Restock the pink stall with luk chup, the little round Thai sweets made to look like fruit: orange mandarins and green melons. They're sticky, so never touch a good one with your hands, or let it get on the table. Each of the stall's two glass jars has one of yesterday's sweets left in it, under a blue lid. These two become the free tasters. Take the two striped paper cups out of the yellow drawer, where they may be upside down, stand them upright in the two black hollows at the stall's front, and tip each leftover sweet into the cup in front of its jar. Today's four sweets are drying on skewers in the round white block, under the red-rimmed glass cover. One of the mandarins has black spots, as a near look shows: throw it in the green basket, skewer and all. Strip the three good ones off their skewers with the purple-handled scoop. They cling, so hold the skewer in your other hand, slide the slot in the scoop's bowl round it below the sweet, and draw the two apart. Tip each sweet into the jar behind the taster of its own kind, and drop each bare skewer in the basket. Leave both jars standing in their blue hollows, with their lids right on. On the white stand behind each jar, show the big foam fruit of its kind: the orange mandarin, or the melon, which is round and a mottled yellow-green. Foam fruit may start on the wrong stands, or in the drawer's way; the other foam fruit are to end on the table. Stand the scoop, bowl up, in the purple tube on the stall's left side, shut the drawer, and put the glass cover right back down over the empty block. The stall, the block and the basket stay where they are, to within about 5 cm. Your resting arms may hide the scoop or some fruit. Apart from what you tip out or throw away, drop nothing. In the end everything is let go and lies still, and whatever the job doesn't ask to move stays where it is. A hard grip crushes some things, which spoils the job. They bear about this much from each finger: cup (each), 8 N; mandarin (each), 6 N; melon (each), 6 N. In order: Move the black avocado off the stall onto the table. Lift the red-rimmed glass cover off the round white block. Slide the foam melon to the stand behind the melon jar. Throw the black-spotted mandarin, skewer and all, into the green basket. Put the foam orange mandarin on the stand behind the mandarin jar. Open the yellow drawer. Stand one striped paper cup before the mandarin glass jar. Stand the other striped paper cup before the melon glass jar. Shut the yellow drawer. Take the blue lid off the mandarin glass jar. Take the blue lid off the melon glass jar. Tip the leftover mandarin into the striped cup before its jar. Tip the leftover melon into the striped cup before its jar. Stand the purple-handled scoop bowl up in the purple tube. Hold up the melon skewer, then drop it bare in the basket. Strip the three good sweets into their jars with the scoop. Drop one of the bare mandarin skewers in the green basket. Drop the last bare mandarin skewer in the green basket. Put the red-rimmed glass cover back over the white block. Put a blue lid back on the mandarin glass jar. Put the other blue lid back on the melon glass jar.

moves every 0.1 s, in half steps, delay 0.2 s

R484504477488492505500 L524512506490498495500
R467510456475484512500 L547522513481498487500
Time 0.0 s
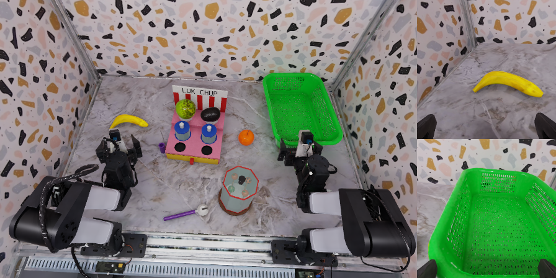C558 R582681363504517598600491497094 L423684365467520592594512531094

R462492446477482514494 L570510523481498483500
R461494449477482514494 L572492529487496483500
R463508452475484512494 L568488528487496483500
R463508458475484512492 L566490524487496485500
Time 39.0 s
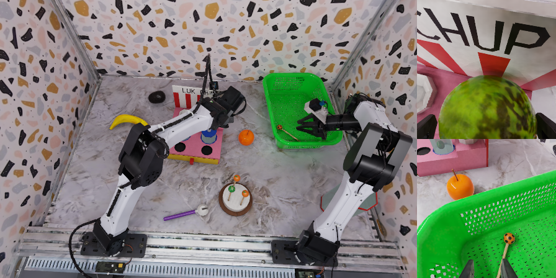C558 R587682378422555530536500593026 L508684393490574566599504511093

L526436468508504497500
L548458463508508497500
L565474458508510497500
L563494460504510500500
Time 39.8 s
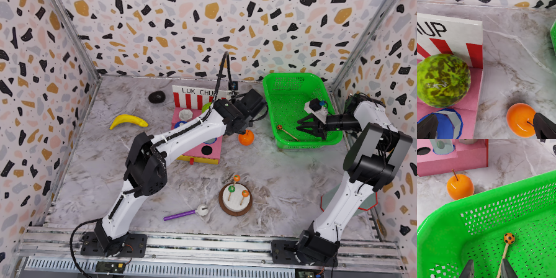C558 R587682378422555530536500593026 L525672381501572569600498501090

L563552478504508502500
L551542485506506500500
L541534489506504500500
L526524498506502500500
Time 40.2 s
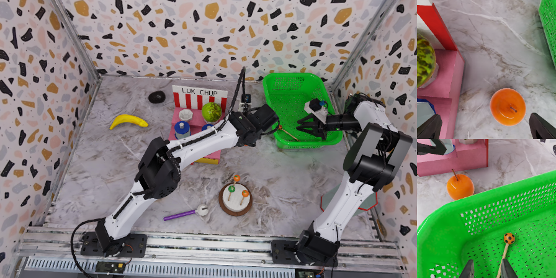C558 R587682378422555530536500593026 L534680376503573568600500495084

L522524499
L518524499504500502500
L518526497
L518526495504502502500
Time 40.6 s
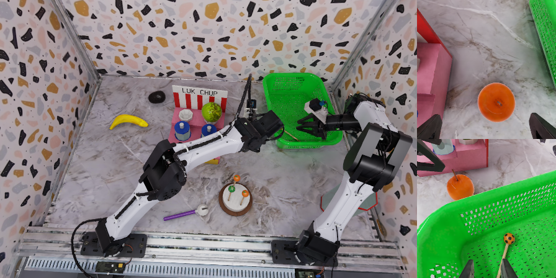C558 R587682378422554531536500593026 L539684373506573568600500492084

L516524495
L514524497
L510528497502502506500
L508532497502500506500
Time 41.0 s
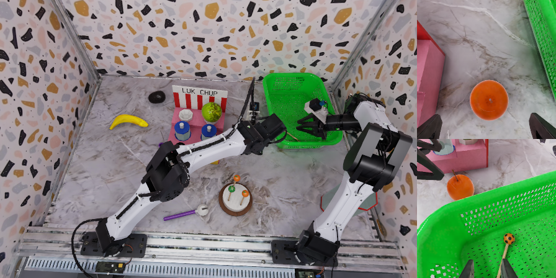C558 R587682378422554531536500593026 L542686372507573568600499491084

L506528498502500506500
L504520500
L502512502
L500512504
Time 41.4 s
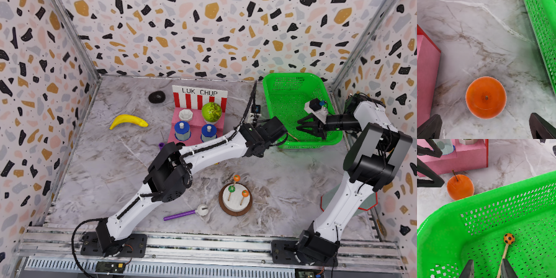C558 R587682378422554531536500593026 L543688371507573568599500489084

L500512504
L500512504
L500512502
L500514502
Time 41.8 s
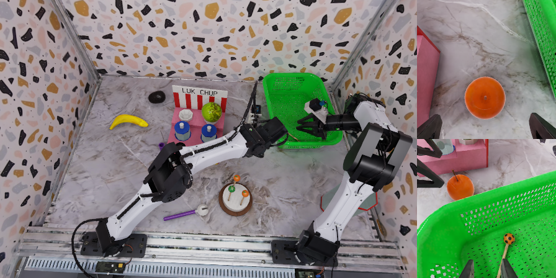C558 R587682378422554531536500593026 L543688371508573568599499490084

L498510500
L498506500
hold
hold
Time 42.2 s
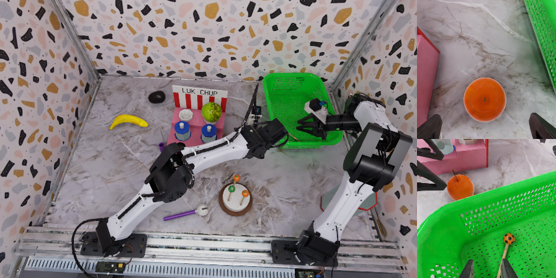C558 R587682378422554531536500593026 L544689372507572569600500490084

L498504498
L498502498
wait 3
L501522516
L504538530500500498500
L506540530
L506542528
L500536528
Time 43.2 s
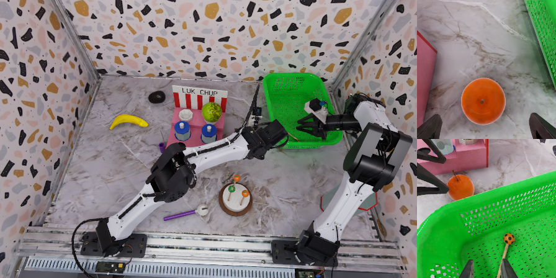C558 R587682378422554531536500593026 L544692372507572569599501490084

L500526526
L500528524
L501526522
L501526520498500498500
